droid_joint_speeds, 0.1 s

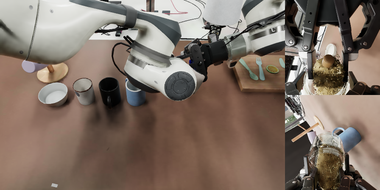R joints 2 36 19 -103 78 118 -10, 570 -106 183, -11 95 -30, -55 -32 -77, 41. L joints -35 50 -29 -80 99 125 -42, 594 -78 162, 85 -4 -53, -51 -33 -79, 83. Camera -10 -3 676, 65 4 -76, 4 -100 -1

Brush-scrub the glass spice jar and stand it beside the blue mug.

[-0.16, -0.04, 0.17, -0.36, 0.80, 0.04, 0.43, 0.99, 0.00, 0.00, 0.00, 0.00, 0.00, 0.00, 0.00, 0.51]
